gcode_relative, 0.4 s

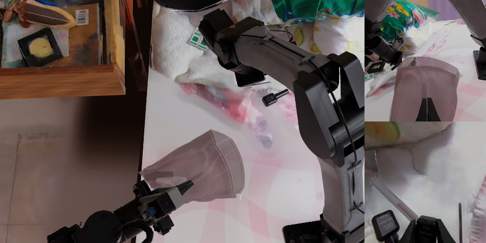R 420 -236 19, 20 -51 -84, -98 -7 -19, 28. L 139 -13 149, 39 -91 -16, -92 -37 -14, 3. Camera 67 7 815, 29 -4 -96, -15 -99 0

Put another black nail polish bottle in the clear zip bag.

T1 G91 G1 X-1.6 Y3.7 Z29.1 A0.4 B-2.8 C0.4 S0.0
T2 G91 G1 X0.0 Y0.0 Z0.0 A0.0 B0.0 C0.0 S0.0
